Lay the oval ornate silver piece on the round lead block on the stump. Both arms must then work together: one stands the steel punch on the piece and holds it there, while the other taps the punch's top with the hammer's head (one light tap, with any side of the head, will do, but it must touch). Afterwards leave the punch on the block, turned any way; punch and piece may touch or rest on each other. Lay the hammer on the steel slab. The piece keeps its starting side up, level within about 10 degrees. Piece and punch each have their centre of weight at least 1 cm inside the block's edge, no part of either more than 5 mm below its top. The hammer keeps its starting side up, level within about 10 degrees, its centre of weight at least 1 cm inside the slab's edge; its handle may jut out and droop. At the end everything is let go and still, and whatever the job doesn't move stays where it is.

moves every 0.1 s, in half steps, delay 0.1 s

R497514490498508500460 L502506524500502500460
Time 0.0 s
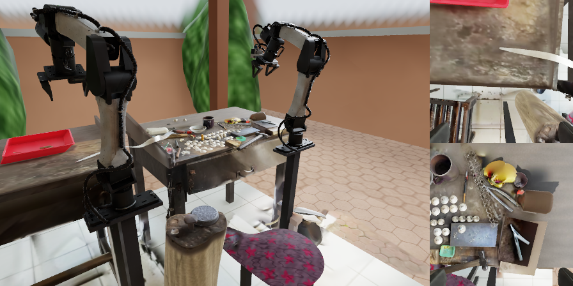C521 R562539590472588538579499561094 L385541456474589537579498561094

R496528478498518500460 L504514550498502498460
R494540466496526500476 L503520576498502498460
R495536462500534502500 L500524590500500496478
R498526468504538506500 L494518589502498500487
R500530472504542506500 L496512588504496502500
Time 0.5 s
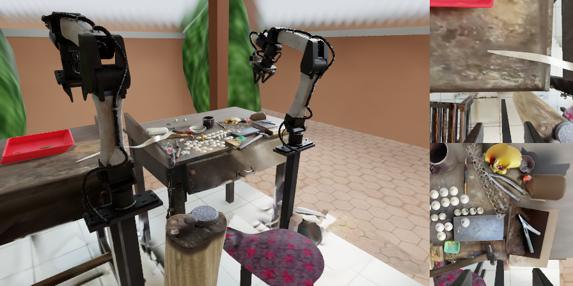C521 R560549582477591535585501553051 L387547468480592534582497557034

R500532474504544504500 L498506590506496504500
R500536474504546504500 L501504594506496504500
R503520486506536504500 L497498568506494504500
R505520486506538506500 L501500568506494504500
R503522482506540506500 L507504572506494504500
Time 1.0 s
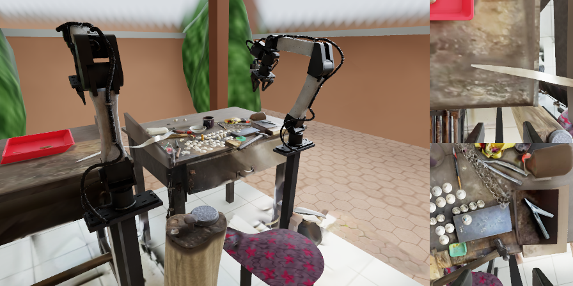C521 R558556576485592537593501536051 L389552482481592533583497556034

R500536470504542504500 L514508587506498504500
R503524480504534504500 L509506570506498502500
R507524483504536504500 L511510565506496502500
R507526481504540504500 L515508569506496504500
R504536470504540504500 L526512584506498504500
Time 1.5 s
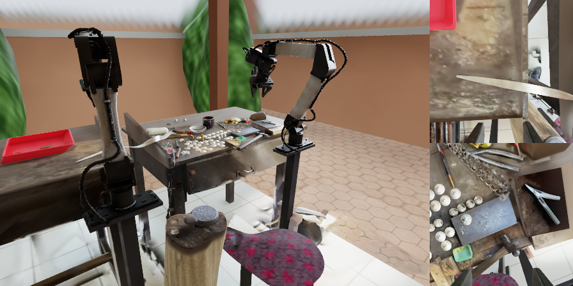C521 R557564570491592537598501520051 L393556495482593533584496554034

R505524480504534504500 L519508569506498504500
R507524481504536504500 L519514565504496502500
R507526479504540504500 L523514565506494504500
R506540470502540502500 L534518578506496504500
R509530479504534500500 L529514564506496502500
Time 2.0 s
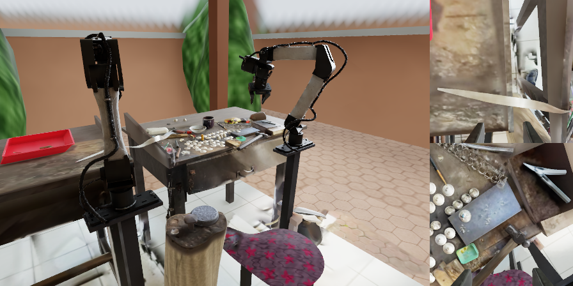C521 R555572564497593536600503503051 L400562507483593533585497552034

R509532481504536500500 L529514562506496502500
R507536479502538498500 L531516562506496504500
R506548470500540496500 L541520573506498504500
R507536479502534496500 L534516560504498504500
R509536479502534496500 L534520558504496502500
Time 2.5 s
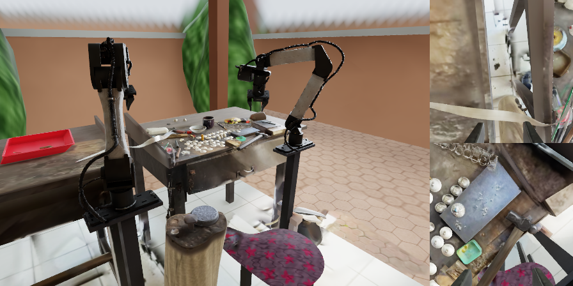C521 R554579558503594534599503485051 L408568518485593534587497549034

R508538477502536498500 L536522556506494504500
R508548469502538496500 L547526565506496504500
R512538477502532494500 L540520551506498502500
R511538483502534496500 L542522551506498502500
R511542483500536496500 L544524549506496502500
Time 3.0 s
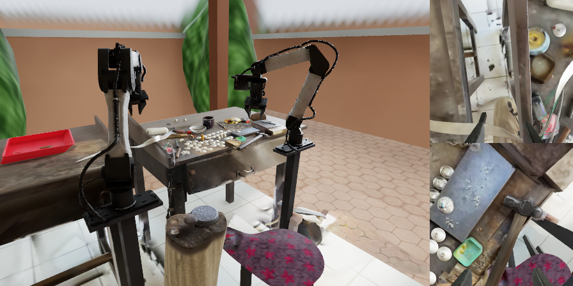C521 R552586553507594532595504468051 L416574525485593533587497548034

R512554477498538494500 L556530558506496504500
R513542481498530494500 L546526549504496504500
R513540481498528496500 L547528543504496504500
R511542483496530496500 L547526541506496504500
R513552481494532494500 L558530548508496503500
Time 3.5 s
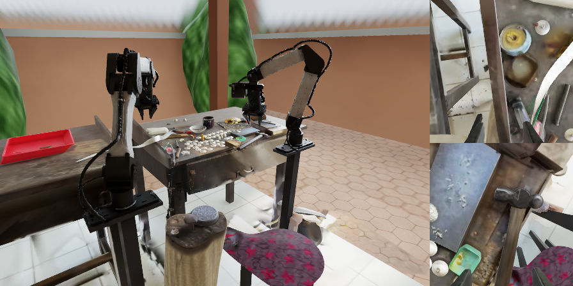C521 R552594551512595530587504452051 L426580532485593534588497547034

R515542483494524494500 L549524541506496502500
R515532487496520496500 L551528540506496502500
R515526489496518496500 L553530538506496502500
R517532489495518492500 L561536544508496503500
R519526489495516490500 L553528536506498504500
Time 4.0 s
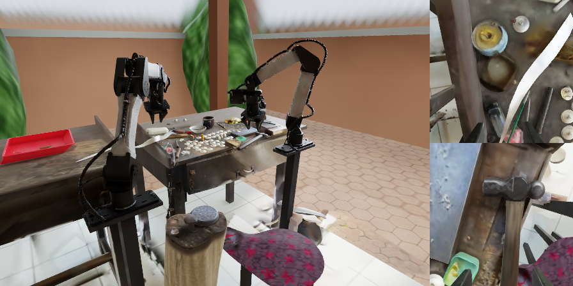C521 R551601550514595526581504441051 L438587537485593535589497546034

R521518490495512490500 L555530536506498504500
R522508492497508492500 L555530538506496502500
R524506492497504490500 L561536544506496504500
R526506492497504490500 L550530532506496502500
R526504492497504490500 L546538527504496502500
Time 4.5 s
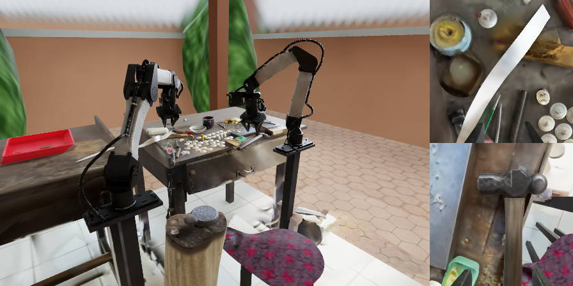C521 R550603550514596526579505439051 L450594543486592536590496543034

R527504492497504488500 L536536521504494502500
R527504492497504488500 L532538526504494504500
R526504492495502488500 L532540524504496504500
R526504492495502488500 L528530522504496504500
R526502492495502488500 L519524519504496504500
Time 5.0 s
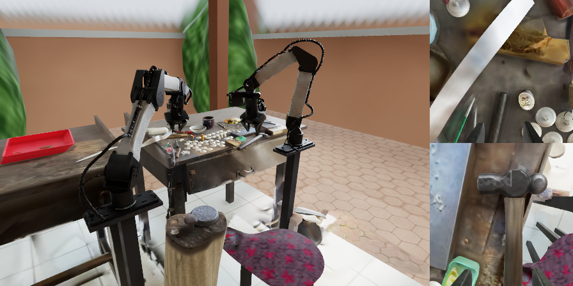C521 R550603549514596526579505438051 L457601545486592536590497543034

R526502492497502488500 L511520517506496502500
R526502492497502488500 L507520516504496502500
R526502492497502488500 L505524512
R527502492497502488500 L504532506
R527504492497502488500 L504538504
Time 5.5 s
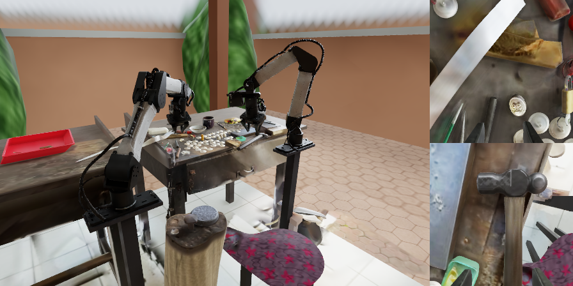C521 R550603549514596526579505438051 L458602547486591539590495544034

R526502492497502488500 L504538502
R527502492497502488500 L504536500498498504500
R526502492497502488500 L504532498496498504500
R526502492497502488500 L504530498496498504500
R527502492497502488500 L504526498496498504500
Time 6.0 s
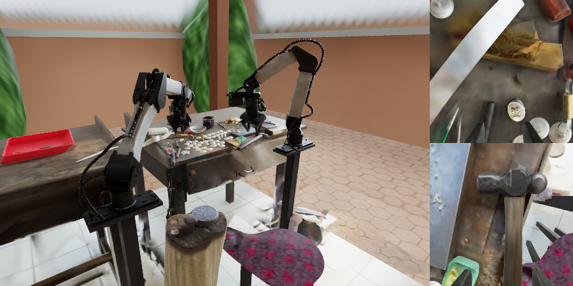C521 R550603549514596526579505438051 L458604548486591539590495544034

R527502492497502488500 L504526498496498504500
R526502492497502488500 L504524498
R527502492497502488500 L504522498
R526502492497502488500 L504522498
R526502492497502488500 L504522498
R527502492497502488500 L504522498
R527502492497502488500 L504522498
R527502492497502488500 L504522498
R527502492497502488500 L504522498
R527502492497502488500 L504522498
R526502492497502488500 L504522498
R524502494497502490500 L504518498
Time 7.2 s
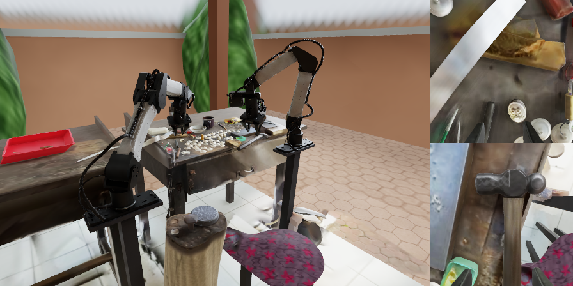C521 R551603549515596525578504438051 L458605547486591538590496544034

R520500495497502490500 L502512500
R518500495497500492500 L500510500
R516500495497500492500 L500510500
R516500495497500492500 L500510500
R516500495497500492500 L500510500
R516500495497500492500 L500510500
R516500495497500492500 L500510500
R514500495498500494500 L502506500
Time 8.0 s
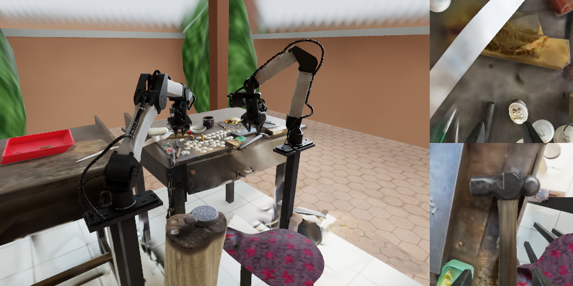C521 R552603549517595525578502438051 L458607547485591537590497544034

R510500497
R506500498
R504500500
hold
hold
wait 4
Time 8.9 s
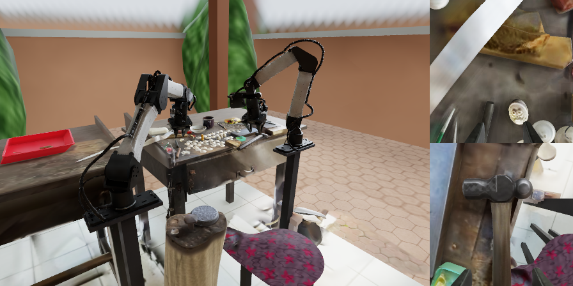C521 R553603549518595524578501438051 L458607547484591537589497545034

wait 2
L502500504
L505500508
L509502509504500500500
L511498509
L511498509
L511498511
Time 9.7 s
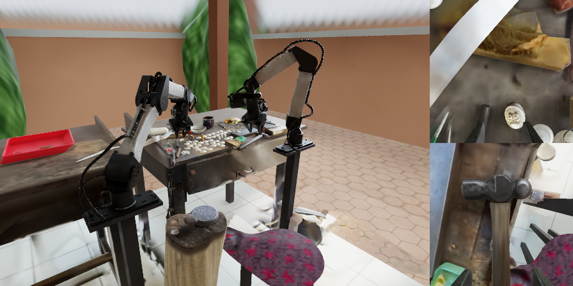C521 R553603549519595524578500438051 L460608548484591538590497544034

L509500511502502500500
L509498509
L509498507502502500500
L509496509
L509498507
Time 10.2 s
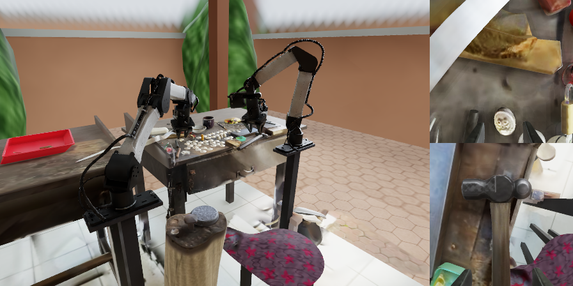C521 R553603549519595524578500438051 L462610550485591539590496544034

L509498509502502500500
L504504504
L502508500
L500508500498502500500
L500514496
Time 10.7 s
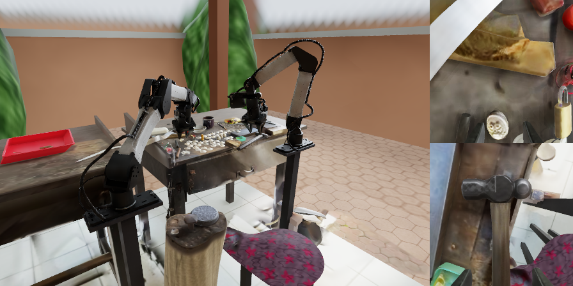C521 R553603549519595524578500438051 L463610551485590540590495543034

L500522494494502500500
L500520494
L500524494494502502500
L500520494
L498518494494502500500
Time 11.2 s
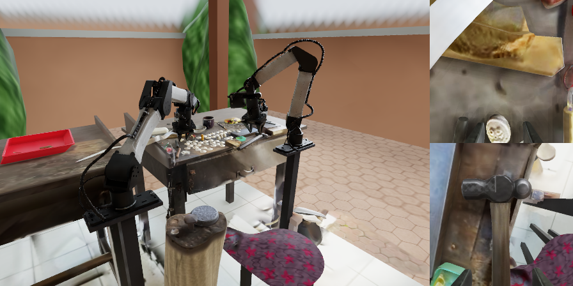C521 R553603548519595524578500438051 L463614551485591538590497543034

L498520494
L497524492494502500500
L497530492492502503500
L500500500500500500500
hold
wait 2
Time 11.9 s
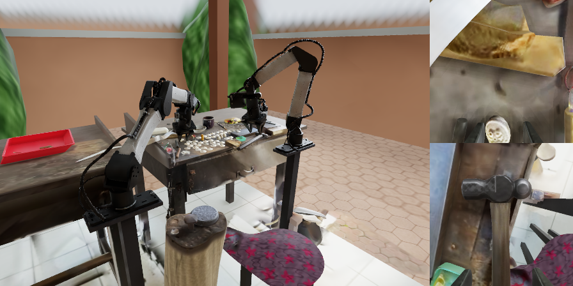C521 R553603548519595524578500438051 L463614551484591539590497543034

R500510504 L500502498500500500476
R503520510 L500502498500500500476
R501528510 L500472496498500500487
R491530513 L501442492498502500491
R483524511502498506500 L501440492498502500491
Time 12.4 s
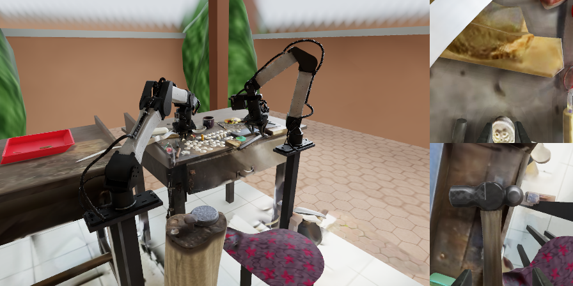C521 R556606549521595523578498438051 L463611551484591539590497543019

R479524510502498506500 L507444461498508500491
R481524509502498506500 L511454429494512500490
R483524509502498506500 L518444411496518500490
R483524509502500506500 L531418426510522495490
R483524509502500506500 L535414435518524493490
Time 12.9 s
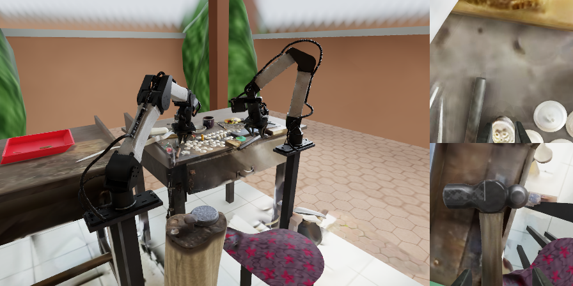C521 R556609549521595523579498439051 L463611538483593532592503540019

R483526509502500506500 L537430433517526491490
R483522509 L531444456513522491490
R483516509502500506500 L531454454511522491490
R483510509502500506500 L532456448511524491490
R484508507 L533458423510526493490
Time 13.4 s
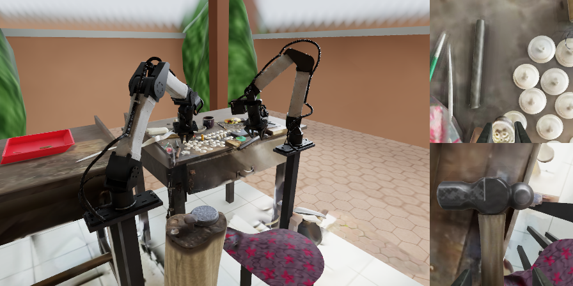C521 R556611549520595523579498439051 L467608524487593535595502531019

R484508507 L532450446511524491490
R484508507 L532448450513524491490
R484508507 L532454446513524491490
R484508507 L531462424509526491490
R484508507 L528462444507522491490
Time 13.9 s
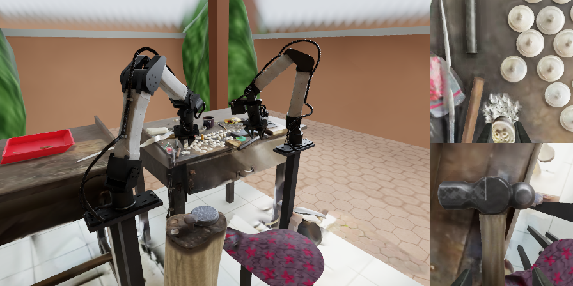C521 R555611549520595523579498439051 L471607509491592537598501519019

R486508507 L530460446509522491490
R490504507 L530464440509524491490
R494502504 L530470418507526491490
R496500504 L528468438507522491490
L528472442507522491490
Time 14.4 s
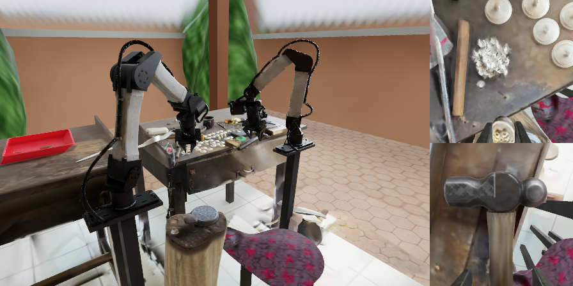C521 R554612550519595524579500439051 L476607495497592538600500508019

L528480438507522491490
L528490418506526494490
L526484438505522492490
L524490444505522492490
L524500444507522489490
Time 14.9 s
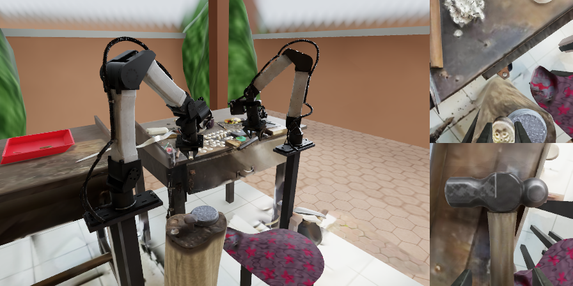C521 R554612550519595524579500439051 L479608483501592539600500497019

L527516428505526492490
L524506444505522492490
L525510454505520490490
L527518458507520487490
L528532444507522489490
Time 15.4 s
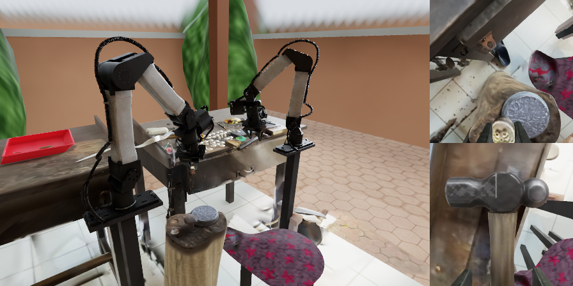C521 R554612550519595524579500439051 L482616471505592538599500485019

L525520456505518490490
L527522464507518487490
L528528466507518487490
L526546450505520490490
L519538459501516492490
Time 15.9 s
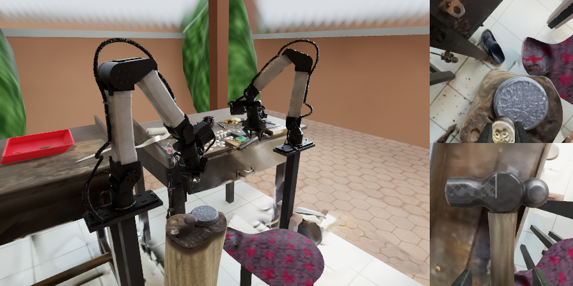C521 R554612550519595524579500439051 L485624460512592538596499472019

L518540467501512492490
L520538474503510490490
L520542470503512492490
L516538473501510492490
L515522483503506490490
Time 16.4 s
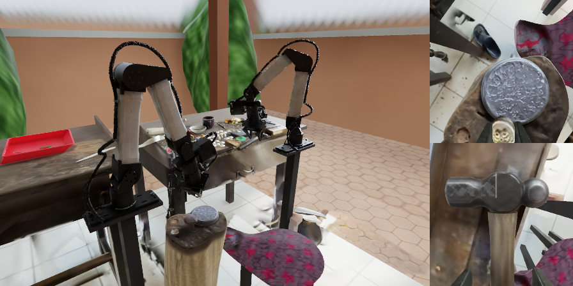C521 R554612550519595524579500439051 L486635453514592536593500464019

L516516493503502490490
L512514495503502492490
L506516498502502494490
L502514496
L502514496
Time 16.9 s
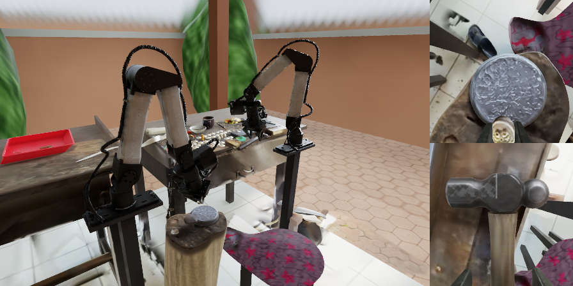C521 R554612550519595524579500439051 L488639452517591537593498463019

L502514494
L502514494
L500508494
L500500496
L500496496
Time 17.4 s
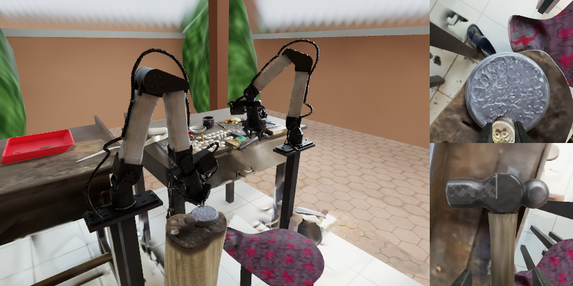C521 R554612550519595524579500439051 L489642452518591537593497462019

L498496496
L496498494
L496498494
L496498494
L494498494
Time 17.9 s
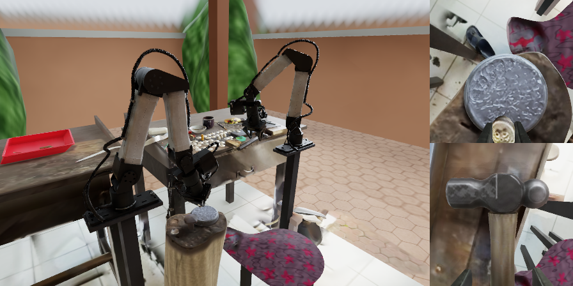C521 R554612550519595524579500439051 L489642452519591538593497462019

L494498494
L494498494
L494498494
L494498494
L496498494
L502496498
L504494500
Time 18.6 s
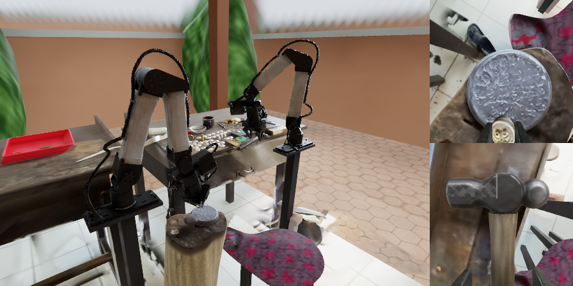C521 R554612550519595524579500439051 L488642451517591537593497462019

L506494502
L506494502
L506494502
L506494502
L506494502
L506494502
L506494500
L506494500
L506494502
L506494502
L506494502
L505508508
L503524514
L501538516
L499550514
L501544514
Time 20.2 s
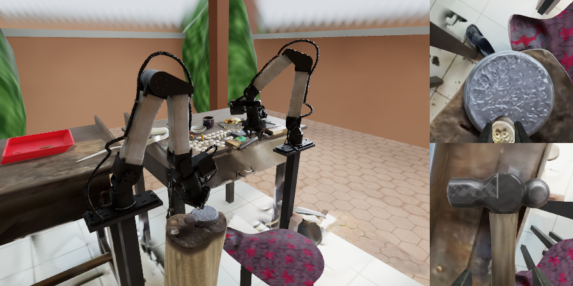C521 R554612550519595524579500439051 L487647451517591537593497463019

L511536515
L517522515504504496490
L517512515502504496490
L513506513502504496515
L509506509500504498515
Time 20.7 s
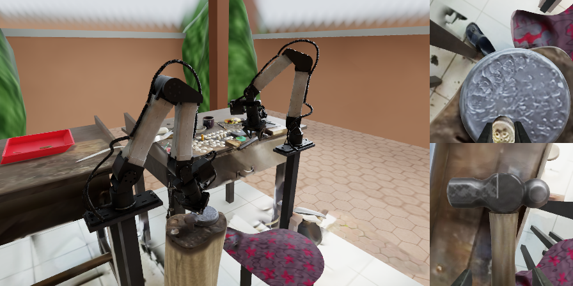C521 R554612550519595524579500439051 L488650452519591538593496463021

L503508508500504500512
L500508504
L500510504
L498510504
L498476504
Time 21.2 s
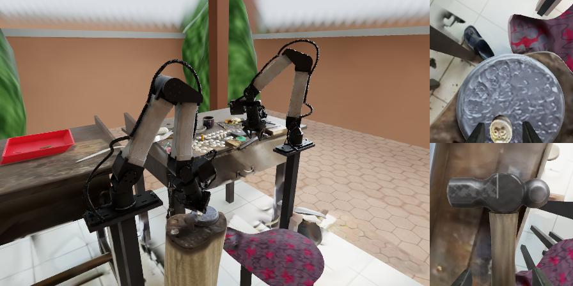C521 R554612550519595524579500439051 L489650453520590538593495463033

L496442506
L493400515500498504493
L484378523500492504493
L462384525499486512500
L450396530497482516500
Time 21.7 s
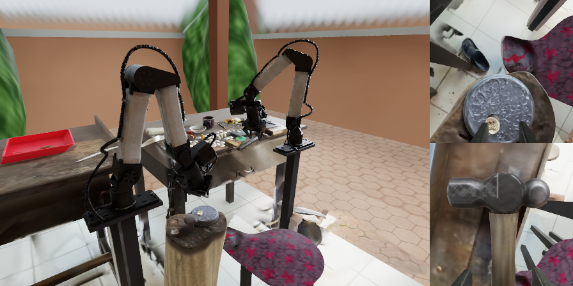C521 R554612550519595524579500439051 L492630458525586543593490465027

L446398536497478518500
L445394542499476518500
L444394554501474518500
L440398564501472516500
L439422569501474516500
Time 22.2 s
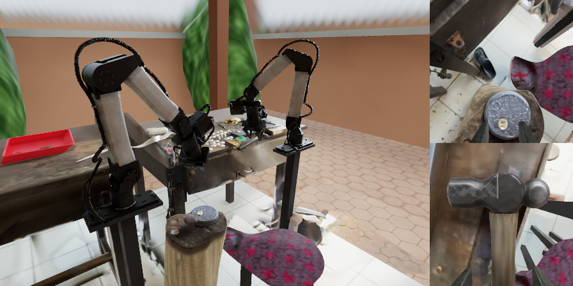C521 R554612550519595524579500439051 L487608469517585549597492479027

L441440568501476514500
L447452566503482514500
L451464572503484512500
L454474582505486510500
L454486586503486512500
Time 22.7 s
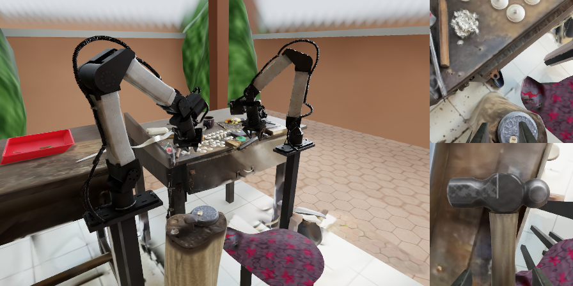C521 R554612550519595524579500439051 L479597483508584554600494495027

L456492587503488510500
L462490591505488508500
L465488593506490506500
L467488597508490505500
L467488601510490503500
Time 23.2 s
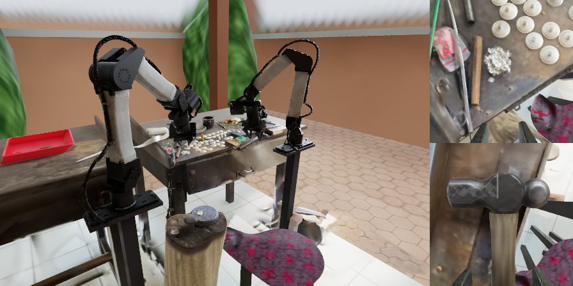C521 R554612550519595524579500439051 L470598498499584555600497506027

L469486604510490503500
L467486605510488503500
L468486607512488501500
L465488603512488503500
L465498599510490503500
